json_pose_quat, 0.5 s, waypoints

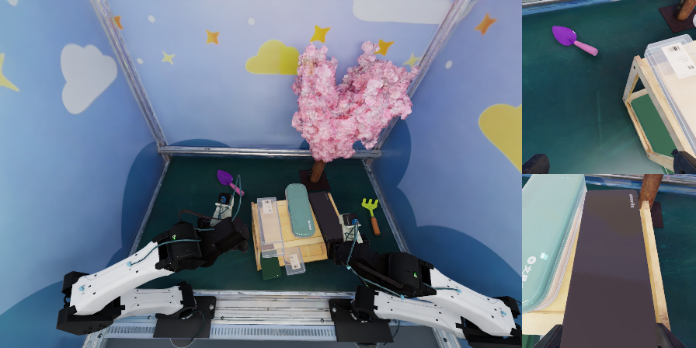R 165 -193 254, 80 15 -58, 19 -98 0, 69. L 177 150 302, 73 -12 -68, -17 -98 -1, 91. Camera -123 57 899, 64 -1 -77, 1 -100 2
{"right": {"position": [0.165, -0.193, 0.254], "rotation": [0.044, -0.885, -0.084, -0.456], "gripper": 0.069}, "left": {"position": [0.177, 0.150, 0.302], "rotation": [0.031, 0.912, -0.082, 0.402], "gripper": 0.091}}

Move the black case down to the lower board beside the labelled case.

{"right": {"position": [0.168, -0.199, 0.264], "rotation": [0.038, -0.879, -0.068, -0.469], "gripper": 0.054}, "left": {"rotation": [0.032, 0.912, -0.081, 0.402], "gripper": 0.092}}
